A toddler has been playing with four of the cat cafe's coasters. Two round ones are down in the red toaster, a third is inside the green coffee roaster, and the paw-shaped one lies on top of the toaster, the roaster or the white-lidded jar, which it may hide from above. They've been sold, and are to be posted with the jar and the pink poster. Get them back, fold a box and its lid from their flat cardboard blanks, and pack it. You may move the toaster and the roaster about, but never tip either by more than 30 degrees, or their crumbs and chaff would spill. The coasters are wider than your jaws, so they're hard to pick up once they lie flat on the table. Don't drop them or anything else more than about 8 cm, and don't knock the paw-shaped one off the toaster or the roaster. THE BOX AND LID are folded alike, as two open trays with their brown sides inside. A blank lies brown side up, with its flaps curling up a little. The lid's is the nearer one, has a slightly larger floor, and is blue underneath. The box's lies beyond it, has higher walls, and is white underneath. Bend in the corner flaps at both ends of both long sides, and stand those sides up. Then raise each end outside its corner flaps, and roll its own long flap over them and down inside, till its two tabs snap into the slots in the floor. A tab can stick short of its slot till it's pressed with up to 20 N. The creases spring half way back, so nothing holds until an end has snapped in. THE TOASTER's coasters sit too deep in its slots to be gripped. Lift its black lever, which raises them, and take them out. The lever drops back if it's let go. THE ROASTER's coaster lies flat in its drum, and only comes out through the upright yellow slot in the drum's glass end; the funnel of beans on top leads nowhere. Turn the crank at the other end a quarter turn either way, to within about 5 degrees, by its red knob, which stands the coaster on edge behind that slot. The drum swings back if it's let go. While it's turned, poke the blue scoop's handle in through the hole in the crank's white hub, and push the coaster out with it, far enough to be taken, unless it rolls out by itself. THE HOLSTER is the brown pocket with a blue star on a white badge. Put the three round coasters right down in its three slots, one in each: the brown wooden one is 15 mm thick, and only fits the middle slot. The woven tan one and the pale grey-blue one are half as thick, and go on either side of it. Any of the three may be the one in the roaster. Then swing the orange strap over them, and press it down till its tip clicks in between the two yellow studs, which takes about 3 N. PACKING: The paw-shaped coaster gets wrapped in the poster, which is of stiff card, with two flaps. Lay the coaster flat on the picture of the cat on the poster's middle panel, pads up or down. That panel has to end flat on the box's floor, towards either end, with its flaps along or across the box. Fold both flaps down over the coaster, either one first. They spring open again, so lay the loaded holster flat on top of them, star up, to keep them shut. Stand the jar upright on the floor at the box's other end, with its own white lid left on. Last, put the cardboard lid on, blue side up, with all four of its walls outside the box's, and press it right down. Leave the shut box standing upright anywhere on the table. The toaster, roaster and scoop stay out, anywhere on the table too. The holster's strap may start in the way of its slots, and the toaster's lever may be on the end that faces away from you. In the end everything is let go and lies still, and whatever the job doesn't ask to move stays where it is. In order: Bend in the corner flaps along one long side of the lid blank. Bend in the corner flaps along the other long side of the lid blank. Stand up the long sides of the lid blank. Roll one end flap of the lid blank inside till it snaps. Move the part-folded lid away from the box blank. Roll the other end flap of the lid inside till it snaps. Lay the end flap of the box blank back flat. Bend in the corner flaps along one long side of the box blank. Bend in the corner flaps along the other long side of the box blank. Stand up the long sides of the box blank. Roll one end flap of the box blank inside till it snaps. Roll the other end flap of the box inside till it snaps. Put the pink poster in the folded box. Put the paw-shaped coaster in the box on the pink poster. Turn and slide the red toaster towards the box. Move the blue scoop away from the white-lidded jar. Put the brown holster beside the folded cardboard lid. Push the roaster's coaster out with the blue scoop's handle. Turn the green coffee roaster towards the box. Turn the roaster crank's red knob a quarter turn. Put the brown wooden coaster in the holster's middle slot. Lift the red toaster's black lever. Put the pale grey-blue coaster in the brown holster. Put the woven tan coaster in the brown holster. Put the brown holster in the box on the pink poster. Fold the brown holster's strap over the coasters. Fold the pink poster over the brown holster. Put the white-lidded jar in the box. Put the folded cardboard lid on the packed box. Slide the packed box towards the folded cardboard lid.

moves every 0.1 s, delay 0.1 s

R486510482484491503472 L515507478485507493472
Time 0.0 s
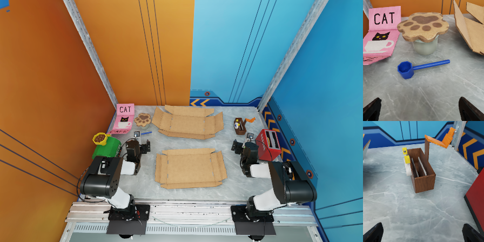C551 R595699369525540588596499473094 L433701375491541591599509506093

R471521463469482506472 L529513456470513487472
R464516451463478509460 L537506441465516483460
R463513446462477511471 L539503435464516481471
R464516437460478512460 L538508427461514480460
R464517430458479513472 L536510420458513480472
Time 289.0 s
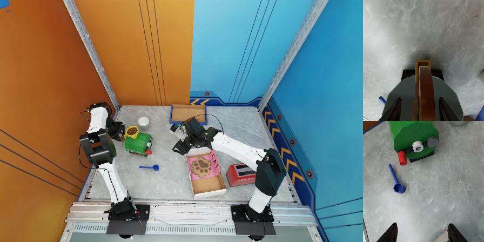C551 R494676349440577522555519581059 L407693376518598497523499597045

R588497496473536490500 L505508500499502497500
R587496491474537492500 L505508500499501497500
R586495486474537494500 L504508499499501497500
R584491482474537496500 L504508499499501497500
R582488480475537497500 L505508499498501497500
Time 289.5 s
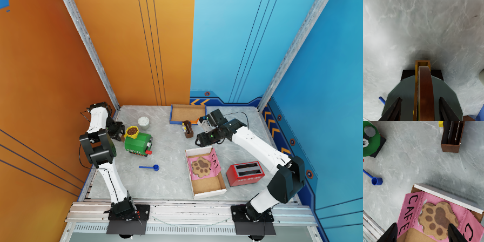C551 R527672352457587524587532538059 L407693376518598497523498597045

R580488474474538498500 L505508499498501497500
R577487470474538499500 L505508499498501497500
R575487466473538500500 L504508499498501497500
R573486464472539501500 L504508499498501497500
R570485458472540503500 L505508499499502497500
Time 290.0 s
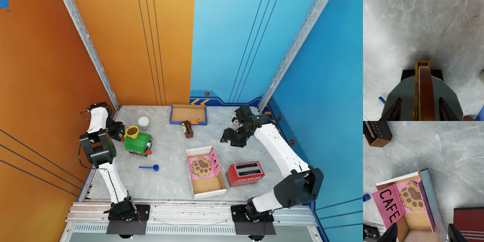C551 R560670348470594518592533478059 L407693376518598497523498597045

R566483454473540504500 L505508499498501496500
R563488451478541506500 L505508499498501497500
R560492450483542507500 L505508499498501497500
R561504452485544506500 L505508499498501497500
R562514454484545506500 L505508499498501496500
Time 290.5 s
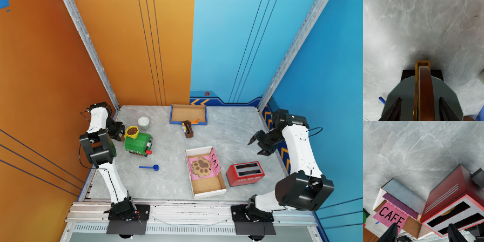C551 R592667336474596513559526424059 L407693376518598497523498597045

R550534461478539508500 L505508499498502497500
R538548467473531510500 L504507499498501497500
R518560476475519511500 L504507499499501497500
R507562483480511510500 L504506499499501497500
R499539488489505506500 L504506499499501497500
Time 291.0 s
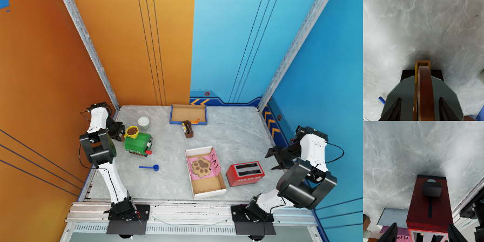C551 R610684324467594501515507401059 L407693376518598497523498597045

R497517492494502503500 L504507499499501497500
R498502495497500501500 L504506499499501497500
R496498493497500502500 L504506499499501497500
R494497491496500503500 L504506499499501497500
R493497490495500503500 L503507499499501497500
